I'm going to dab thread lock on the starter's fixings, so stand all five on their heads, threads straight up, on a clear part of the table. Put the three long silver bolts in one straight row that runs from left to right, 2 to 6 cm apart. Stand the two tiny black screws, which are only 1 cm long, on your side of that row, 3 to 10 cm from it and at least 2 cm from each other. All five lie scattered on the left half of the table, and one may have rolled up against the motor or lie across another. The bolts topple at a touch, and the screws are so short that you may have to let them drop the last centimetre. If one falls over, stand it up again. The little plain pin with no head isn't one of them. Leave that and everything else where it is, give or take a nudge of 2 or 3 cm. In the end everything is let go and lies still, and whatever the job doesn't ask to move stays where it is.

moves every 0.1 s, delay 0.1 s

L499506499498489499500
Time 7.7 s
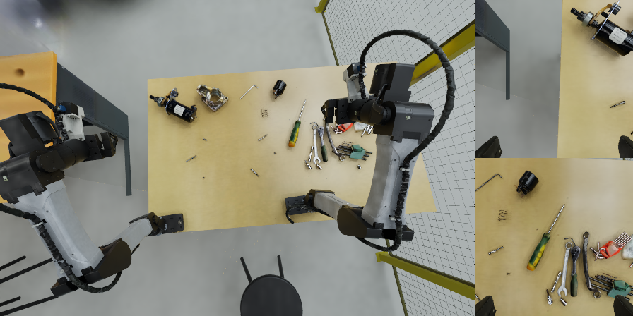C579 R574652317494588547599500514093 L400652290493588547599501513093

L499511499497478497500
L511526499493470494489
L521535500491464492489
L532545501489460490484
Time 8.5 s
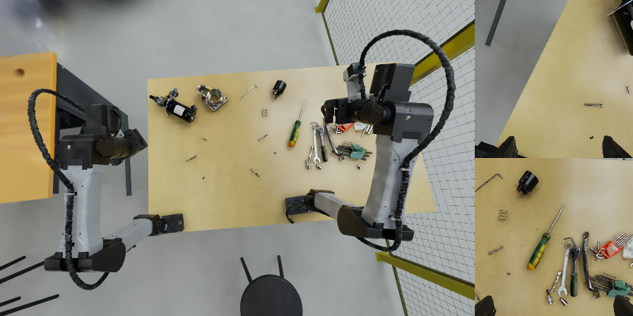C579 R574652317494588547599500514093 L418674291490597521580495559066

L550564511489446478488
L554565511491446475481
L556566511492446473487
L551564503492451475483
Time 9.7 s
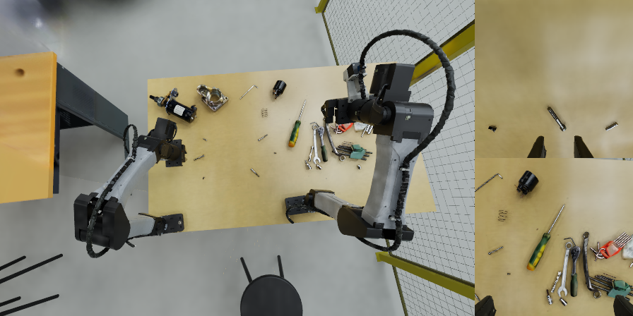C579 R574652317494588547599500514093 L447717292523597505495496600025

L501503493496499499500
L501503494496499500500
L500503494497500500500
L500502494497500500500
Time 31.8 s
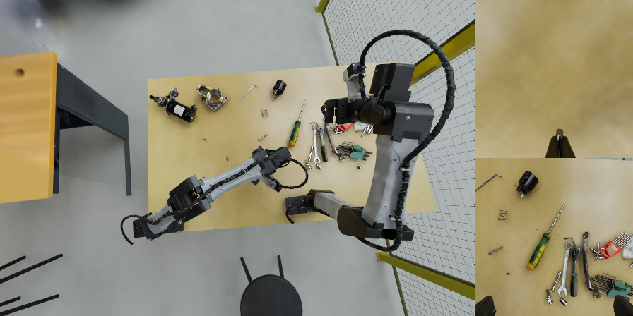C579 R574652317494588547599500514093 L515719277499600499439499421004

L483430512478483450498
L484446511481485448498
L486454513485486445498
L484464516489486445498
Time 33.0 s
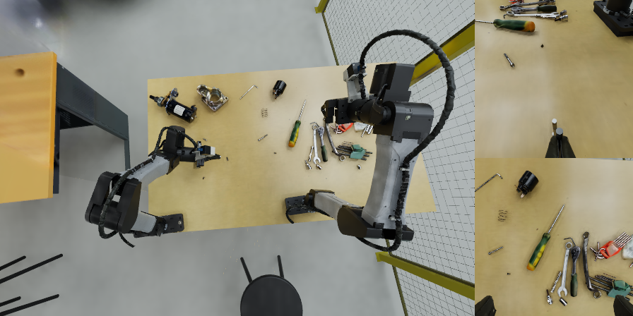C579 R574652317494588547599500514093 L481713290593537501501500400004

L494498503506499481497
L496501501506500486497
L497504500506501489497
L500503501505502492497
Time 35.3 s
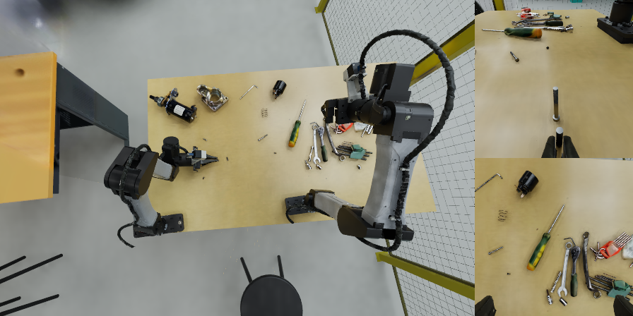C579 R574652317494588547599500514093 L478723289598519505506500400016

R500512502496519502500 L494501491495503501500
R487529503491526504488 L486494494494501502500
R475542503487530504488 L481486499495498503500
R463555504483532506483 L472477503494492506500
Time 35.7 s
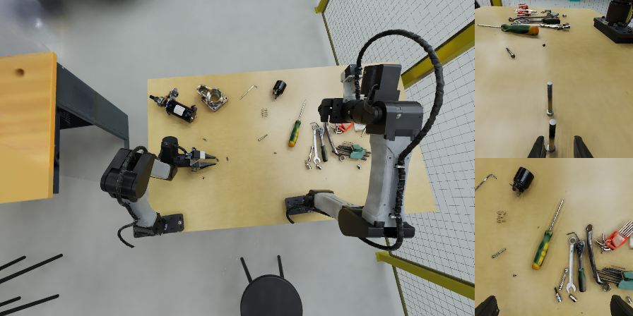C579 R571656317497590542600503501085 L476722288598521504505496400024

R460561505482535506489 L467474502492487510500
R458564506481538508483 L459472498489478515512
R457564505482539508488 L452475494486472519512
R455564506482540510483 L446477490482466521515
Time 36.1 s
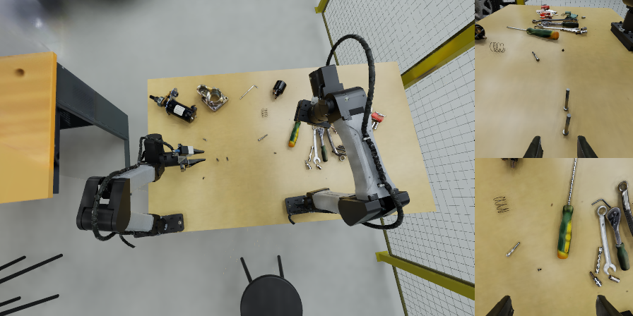C579 R556677318500598521596505473063 L465709291594528520521498402033

R452564505482539512488 L443478492479462522509
R451564505483538515483 L439478491475459522514
R449564504483537517489 L436474492473456521510
R454562498483534515484 L432467493472454519515
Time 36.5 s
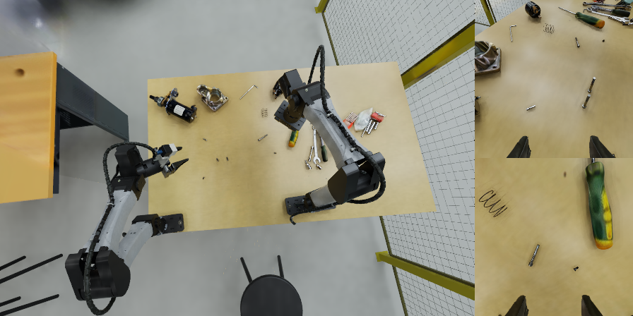C579 R542698320494600502580506441041 L448695290574546549556500417051

R458559496483530514489 L430465489471453517510
R469546493486523510491 L430465485469452515515
R478534492489517507500 L431464482468452513511
R486517494493510504500 L433462481468453510516
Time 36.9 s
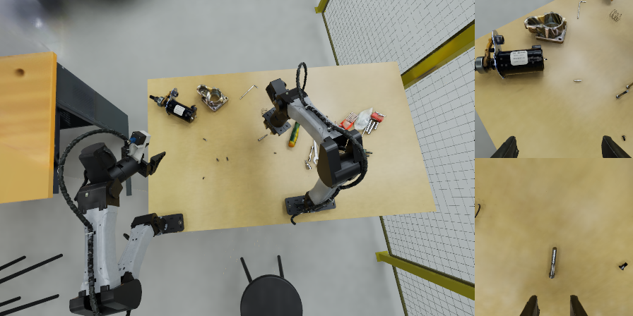C579 R532716319482598490561503421026 L429676291539565565586499450070

R492508495496506502500 L434461481469453507510
R496505494496503501500 L438463487472458505513
R499505493496502499500 L443464491476462503508
R500505492496501499500 L456474492482471502507
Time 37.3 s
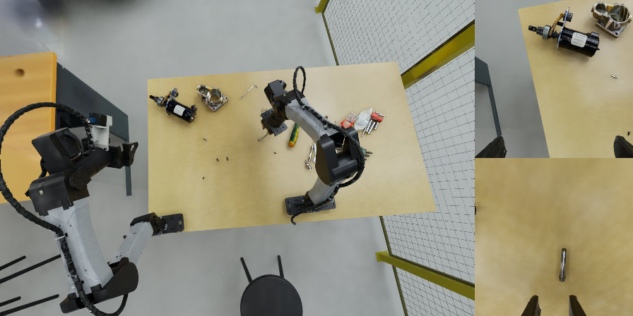C579 R529718320478597490555504417025 L411658292507581559599498490088

R501505491496500498500 L468481491487478502500
R501505491496500498500 L483494488490487502500
R501504493496500499500 L490499490493492501500
R502502494497500499500 L493503492495495501500
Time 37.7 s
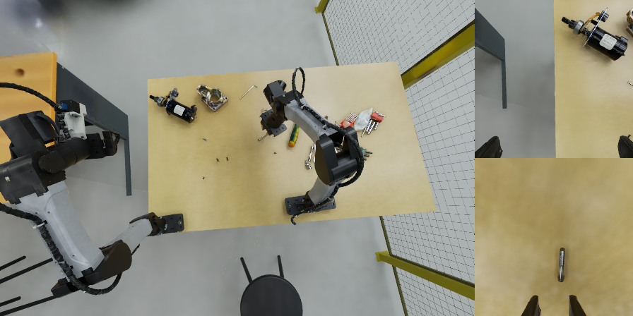C579 R529719319478597489555503417025 L402651292496586551600499509093

R502501496 L493501495496496502500
R501499498 L493500497497496502500
L494500498498497502500
L495499498499497502500
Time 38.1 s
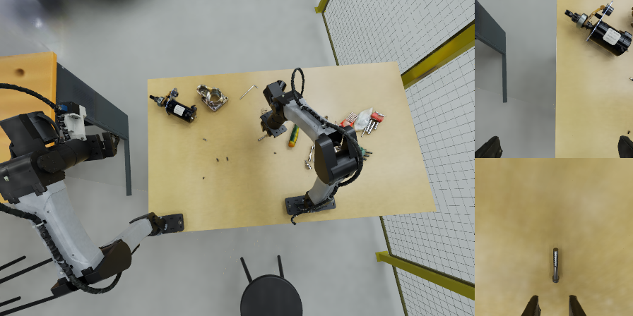C579 R529719318479597487555500416025 L402652291495587548599499511093

L497499499
L498499499
hold
hold
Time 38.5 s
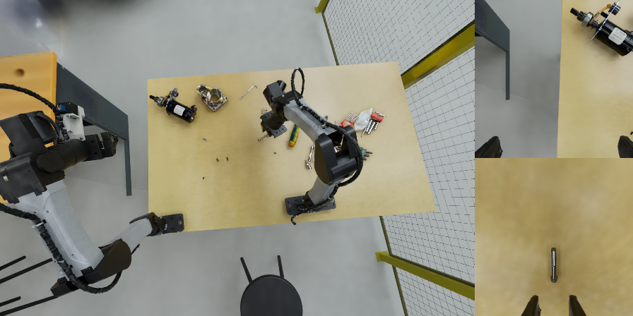C579 R529719317479597486555500416025 L401652290493588547599501513093

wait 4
R498506503502500501500
R497513506503499501500
R497520504503499501500
R498525500
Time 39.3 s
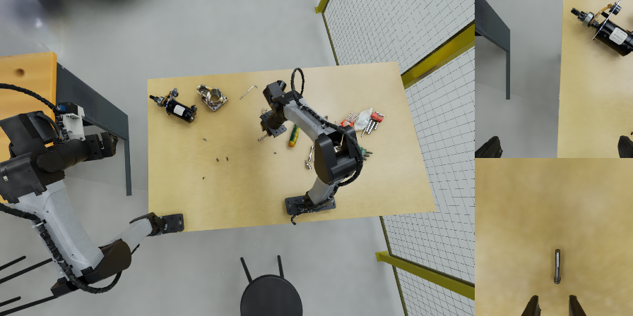C579 R529720318479597488555501416025 L400652290492588547599501514093

R499524497500499500500
R498519499
R498514501
R498511501
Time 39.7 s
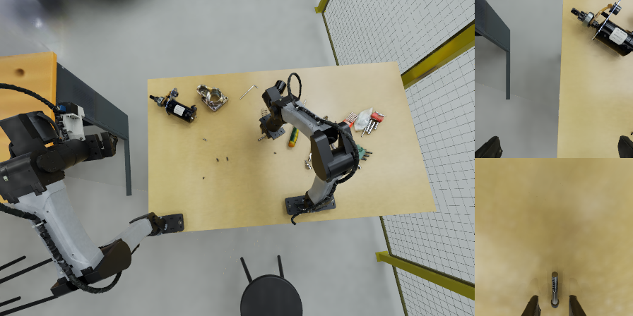C579 R529726318479597487555500417025 L400652290492588547599501514093

R499510500
R499511499
R500510498
R500509498
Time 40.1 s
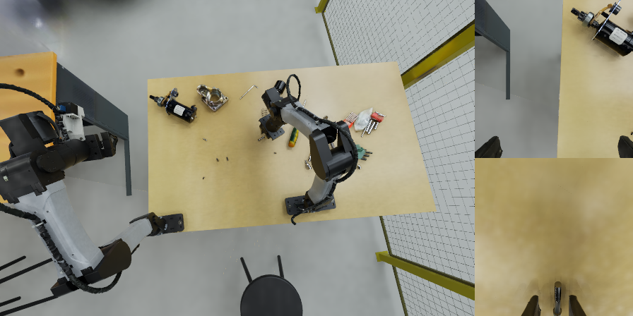C579 R529728318479597487555501417025 L400652290492588547599501514093

R499508498
R500507498
R500507497
R500506497
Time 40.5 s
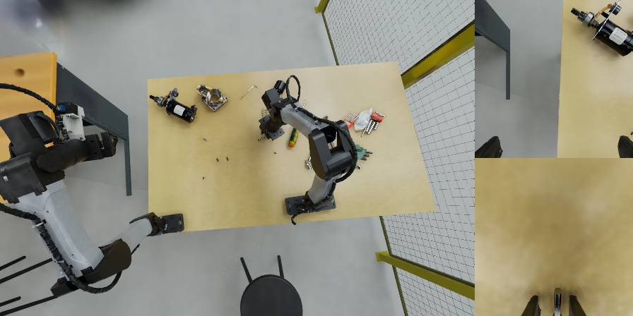C579 R529729318478597488555502417025 L400652290492588547599501514093

R500506497
R500506497
R500506498
R500506497
R500505498
R500505497
R500505497
R500506497
R500506497
R500506497
R500506497
R501503498
R502501499
R502502499499499500476
R502502498499499500476
R501501499499500500492
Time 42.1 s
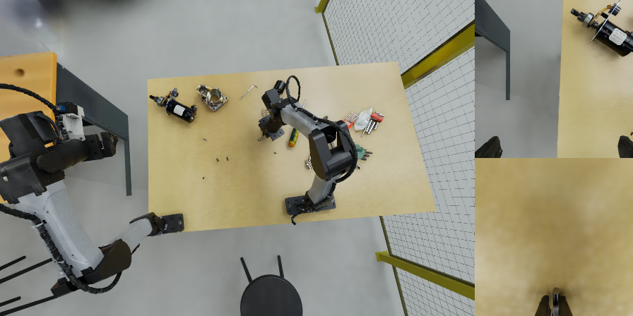C579 R529729318478597487555502417007 L401652290493588548599501514093

hold
R502502500
R502502500
R503498498499500498497
R505495495498499497497
R507487498500499495497
R509480502503499492497
R504475505511493485497
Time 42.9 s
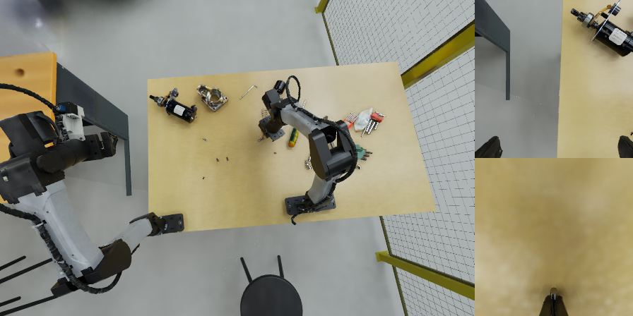C579 R530729316480597485555499417004 L401652290493588548599501514093

R497471507519488480497
R486469502528481475497
R481469500534478472497
R479471499539477472497
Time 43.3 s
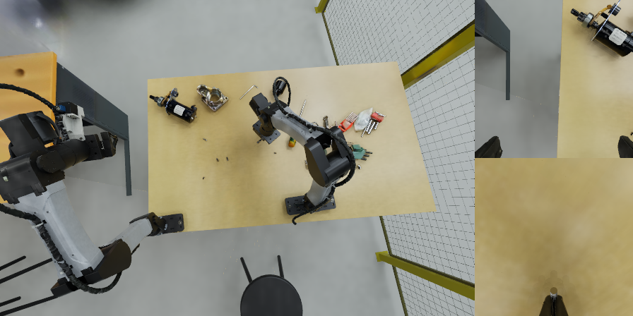C579 R526725314499600498569499427004 L401652290493588548599501514093

R480474499542477473497
R479474501546478477497
R475470504549477482497
R469466504552477488497
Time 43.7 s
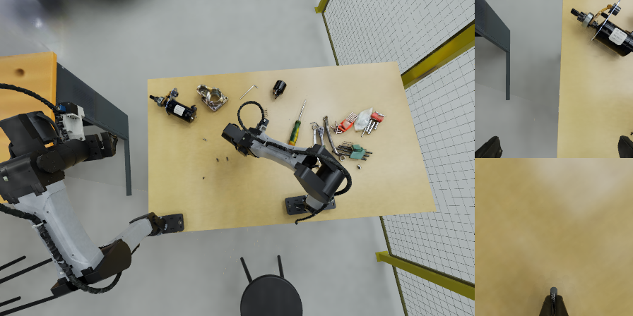C579 R516723306520592534588498453004 L401652290493588547599501514093

R463463503554476493497
R462462500553477497497
R461462496551477500497
R466462496546481504497
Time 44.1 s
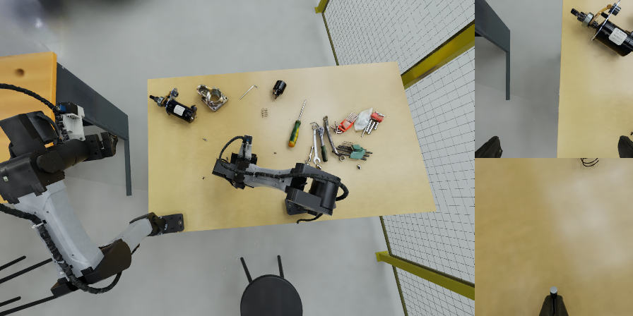C579 R507721300512567573599500484004 L401652290493588547599501514093

R470464494541483506497
R476467496535488507497
R479469497530491508497
R484474498524494509497
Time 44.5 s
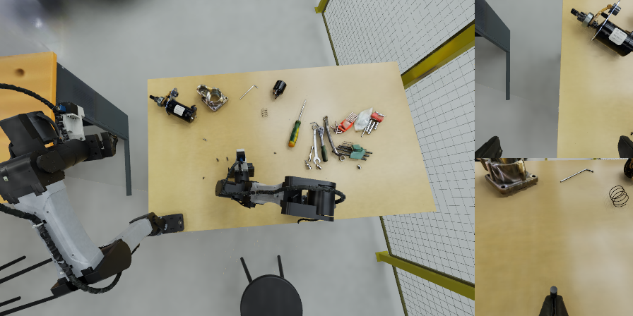C579 R501719296493540591600500508004 L401652290493588547599501514093

R489478498520497509497
R494487498515499508497
R496495498512500507497
R498500500508501506497
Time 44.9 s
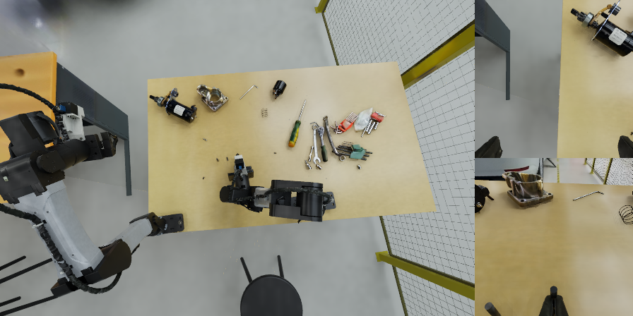C579 R499719294485526595599498516004 L401652290493588547599501514093

R499502501506502505497
R498497501505503506497
R498498500503502504497
R498498500502501502497
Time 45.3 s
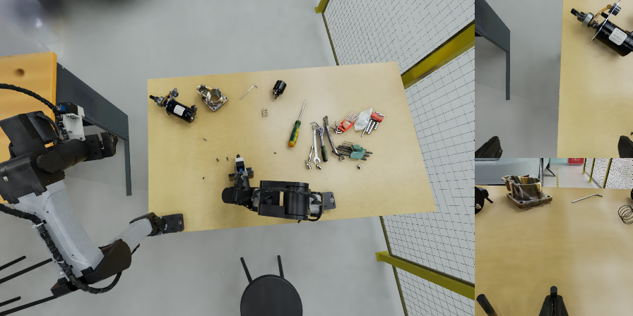C579 R500721294486521597599500514004 L401652290493588547599501514093

R498498500
R498498500
R498498500
R498498500
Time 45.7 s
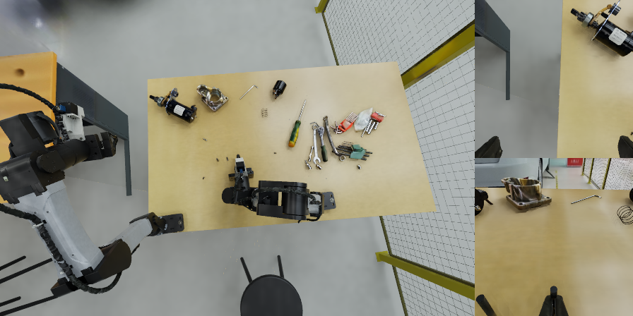C579 R500721294486520597599500514004 L401652290493588547599501514093

R498498500
R498498499
R498498499
R498498500
R498498500
R499498500
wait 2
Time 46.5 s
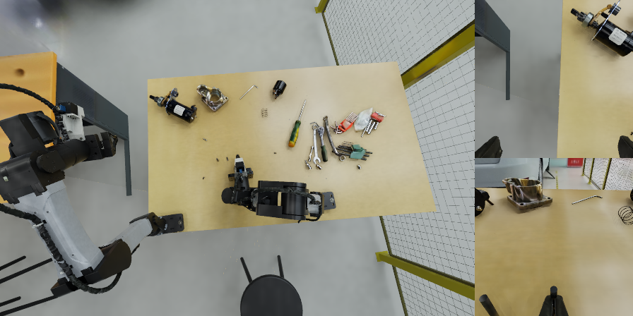C579 R499721294486520597599500514004 L401652290493588547599501514093

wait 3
R500499500500500501521
R500499500500500501521
R500499500500500501516
hold
hold
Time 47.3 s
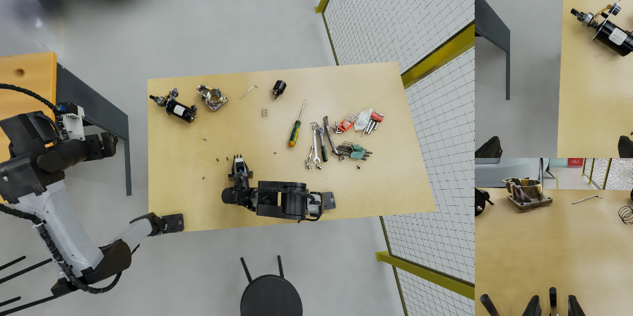C579 R499721294486519597599500514024 L401652290493588547599501514093

hold
R505501497499501498500
R511502494499503495500
R511496488497501494500
R508488484496500495500
R508480489490501497500
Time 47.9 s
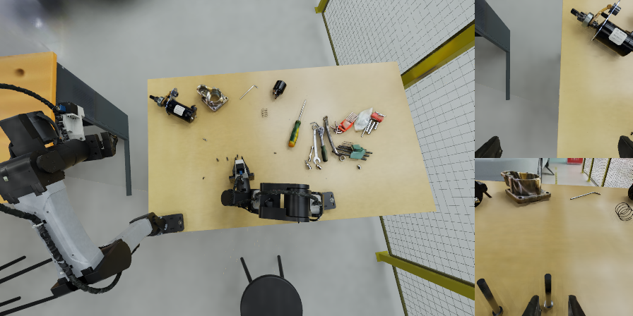C579 R500722291486522597599497515024 L401652290493588547599501514093

R511478497485503498500
R521477513475509503500
R530478524467514506500
R540482531460520511500
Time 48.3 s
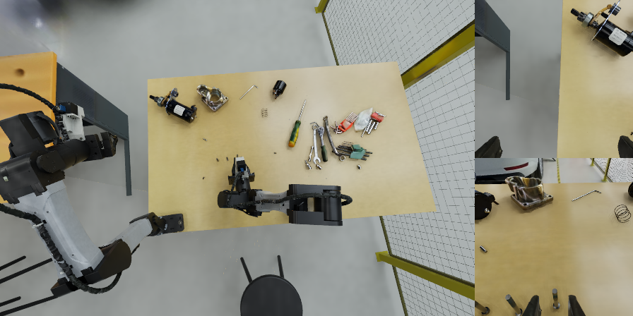C579 R500711292487534593599506511024 L401652290493588547599501514093

R544487527456523514500
R546497515455524517500
R546504505454525519500
R543510495456527522500
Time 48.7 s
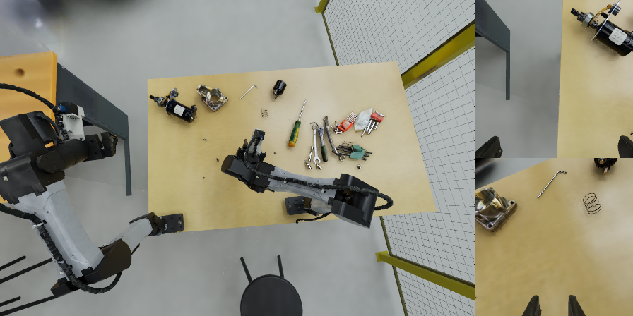C579 R511701306499564577594526480024 L401652290493588547599501514093

R539511489457528524500
R533513484459529526500
R529513481461531528500
R523515478463532529500
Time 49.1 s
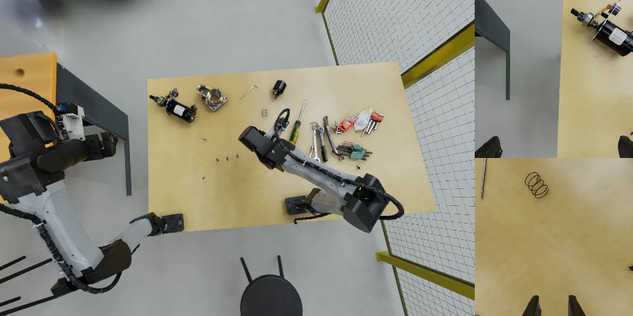C579 R525703308500588548574532441024 L401652290493588547599501514093

R518515477465532530500
R513516477467533531500
R512519477469533531500
R513525474470532528500
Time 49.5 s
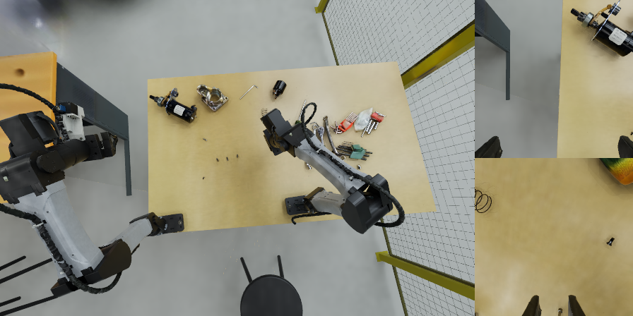C579 R533708307487596523539526412024 L401652290493588547599501514093

R512527474472530526500
R507522479479523520500
R503517482484517515500
R498509488489510510500
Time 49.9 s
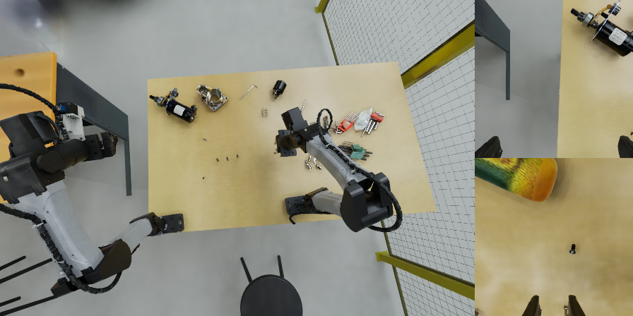C579 R540717302471596507506509401024 L401652290493588547599501514093

R496505490492505507500
R497502492494503505500
R499502492495502504500
R500503491495502503500
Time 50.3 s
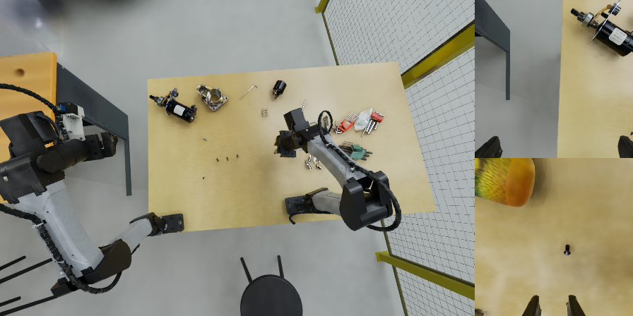C579 R539718301467594505501505400024 L401652290493588547599501514093

R500503491495502502500
R500502492495501502500
R500501494497501501500
R501501495
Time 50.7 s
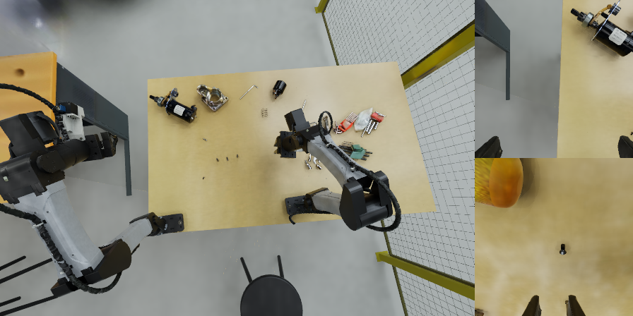C579 R539718300465593503500503400024 L401652290493588547599501514093

R501501496
R501501497
hold
hold
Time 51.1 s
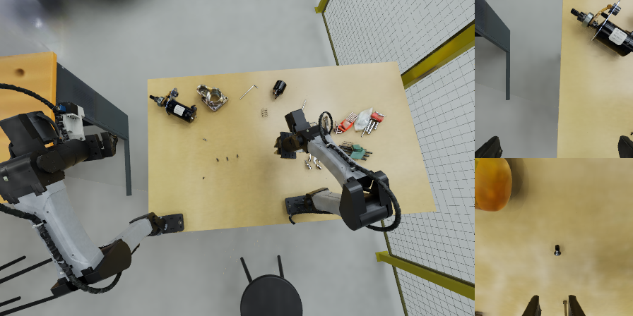C579 R539719299464593501499501400024 L401652290493588547599501514093

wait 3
R500506502501498500500
R500513504503497501500
R501519504502496500500
R501522504502496500500
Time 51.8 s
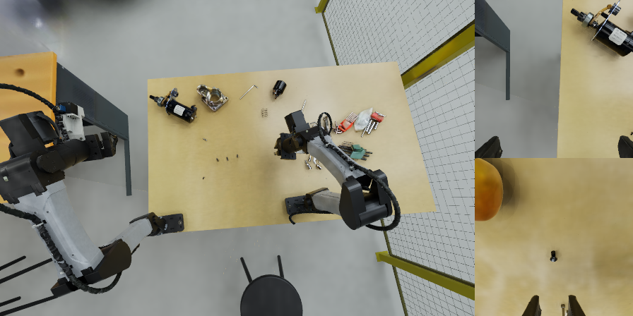C579 R540721298465594500500500400024 L401652290493588547599501514093

R500518505502497501500
R499514505503498501500
R499510506503498501500
R498507506503498501500
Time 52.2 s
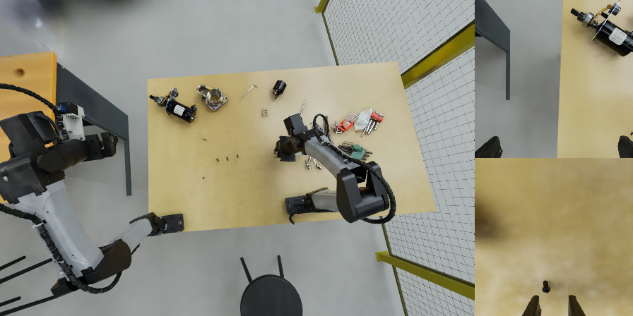C579 R540727297466594498501498400024 L401652290493588547599501514093

R498505506503498501500
R498504505502498501500
R499503504
R499503504
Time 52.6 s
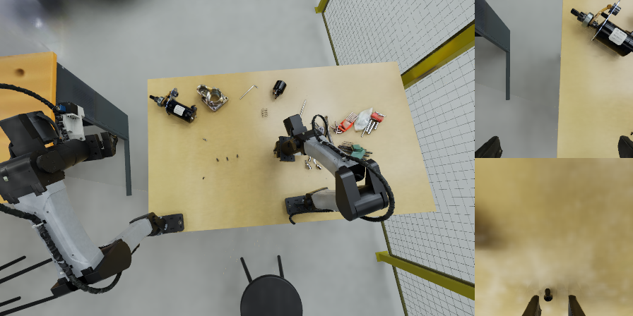C579 R540728298465594499501499400024 L401652290493588547599501514093

R499502504
R499502503
R499502503
R499501503
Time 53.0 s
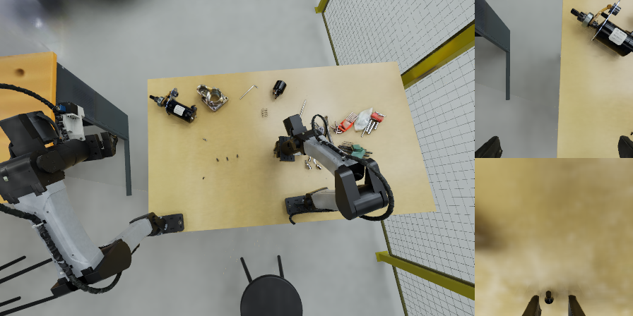C579 R540729298465594499502499400024 L401652290493588547599501514093

R499501503
R499500502
hold
hold
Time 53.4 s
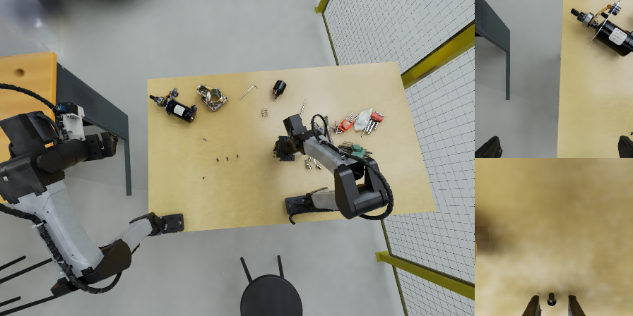C579 R540729298465594499503500400024 L401652290493588547599501514093

hold
hold
R500500500500500500476
R500500500500500500476
R500500500500500500492
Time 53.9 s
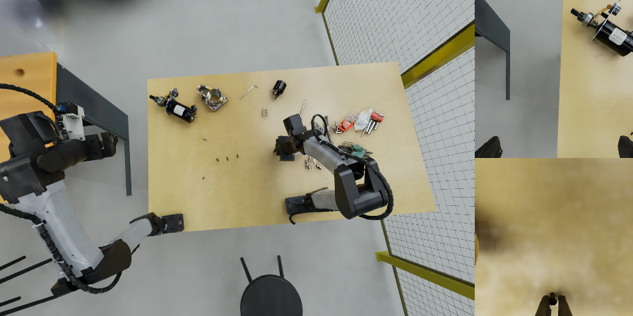C579 R540729298465594499503500400007 L401652290493588547599501514093

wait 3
R502497496498500499496
R504494492496501497496
R506487492496500494496
R508479494498499491496
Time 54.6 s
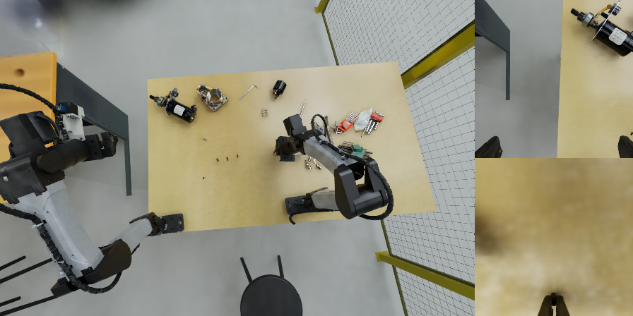C579 R540729297465594497503498400006 L401652290493588547599501514093

R500472497502491484496
R493471497505483477496
R480475493508473470496
R476480490510469465496
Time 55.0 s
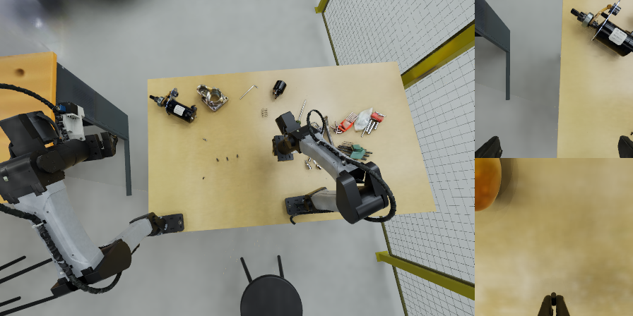C579 R536722296477597496516500401006 L401652290493588547599501514093

R474486489514467462496
R474487492519466462496
R473487495525466465496
R471486499530466467496
